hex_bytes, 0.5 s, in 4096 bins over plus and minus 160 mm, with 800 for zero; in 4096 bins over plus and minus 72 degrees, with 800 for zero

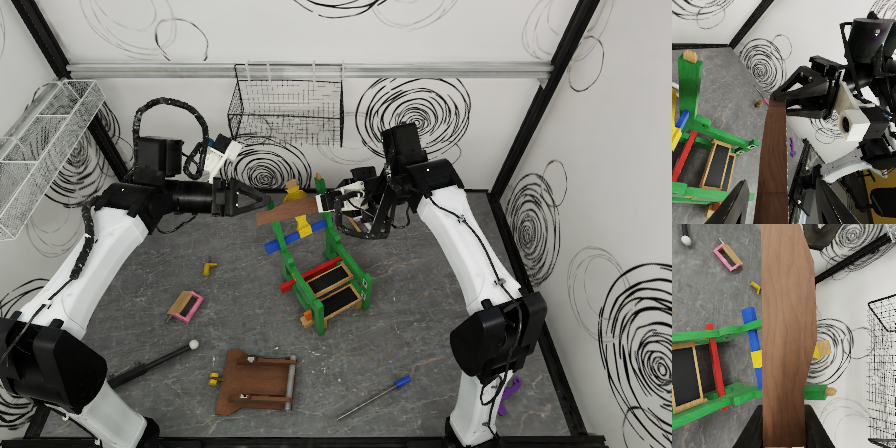R 5 570 532, -75 59 31, -22 -65 72, 24. L -137 531 497, 94 27 19, 33 -74 -59, 49. Camera 897, 1 77 64, 100 -1 0

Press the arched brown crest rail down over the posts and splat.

7F47FD819808801805FFF80480480A80080080077D
